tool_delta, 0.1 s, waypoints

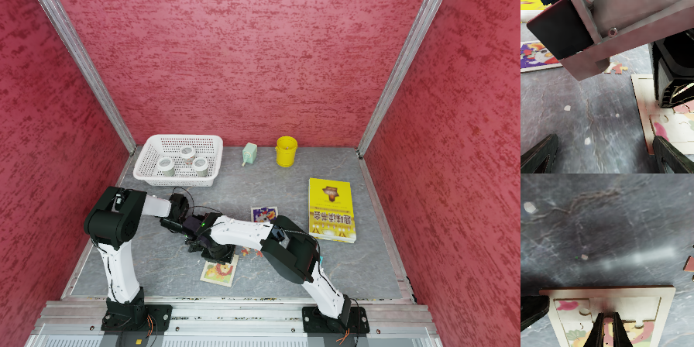R -128 848 296, 1 100 0, 98 -1 -21, 7. L -168 851 378, 89 40 -20, -21 0 -98, 93. Camera 866, 1 78 63, 100 -1 0

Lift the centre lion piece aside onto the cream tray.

R500501484501500500493 L488501501500494502501
